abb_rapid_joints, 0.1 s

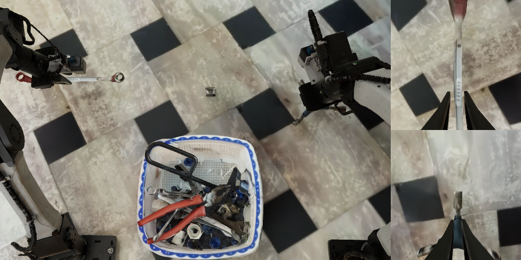R joints 17 105 72 -40 -2 -4, 377 -231 69, 27 12 -96, 36 -93 -1, 14. L joints 16 128 106 -65 21 106, 444 416 70, 15 -33 -93, -99 -1 -16, 24. Camera -10 3 884, 35 7 -94, 2 -100 -6
T_ROB_R: MoveAbsJ [16.9,104.7,72.0,-40.4,-2.0,-3.8], vmax, fine, tool0;
T_ROB_R: g_MoveTo 14.5;
T_ROB_L: MoveAbsJ [16.0,127.8,106.0,-64.9,20.8,106.2], vmax, fine, tool0;
T_ROB_L: g_MoveTo 23.8;

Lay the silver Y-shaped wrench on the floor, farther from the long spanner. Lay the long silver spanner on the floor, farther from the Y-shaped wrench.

T_ROB_R: MoveAbsJ [15.5,104.9,64.4,-30.6,-1.5,-3.2], vmax, fine, tool0;
T_ROB_R: g_MoveTo 0.0;
T_ROB_L: MoveAbsJ [16.8,130.8,102.5,-61.0,21.1,108.1], vmax, fine, tool0;
T_ROB_L: g_MoveTo 0.0;
